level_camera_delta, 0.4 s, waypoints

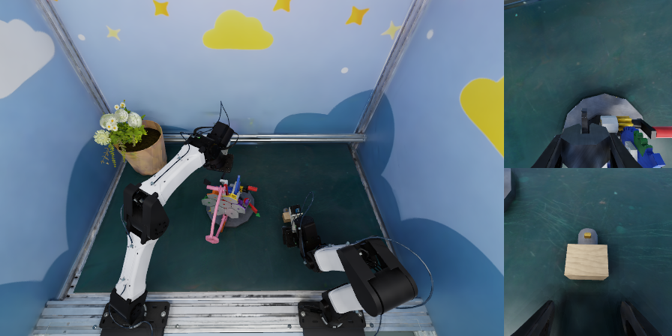R 161 868 414, -15 67 73, 98 0 20, 60. L -110 717 598, 9 89 45, 98 1 -22, 42. Camera 889, 0 77 63, 100 0 0

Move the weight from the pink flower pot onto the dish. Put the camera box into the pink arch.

R496482511510502504501 L501500500501499499458
